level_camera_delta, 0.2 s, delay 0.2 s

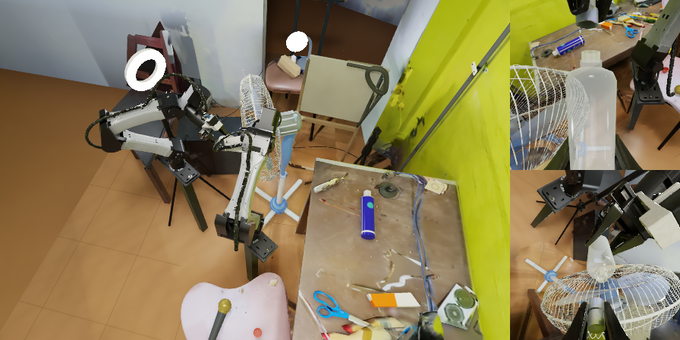R -50 803 615, -42 71 56, -5 -64 77, 17. L -112 879 683, 75 45 -49, -62 20 -76, 37. Camera 1127, 0 85 53, 100 0 0

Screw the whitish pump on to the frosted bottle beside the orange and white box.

R490496502506491498483 L500500500500500500463
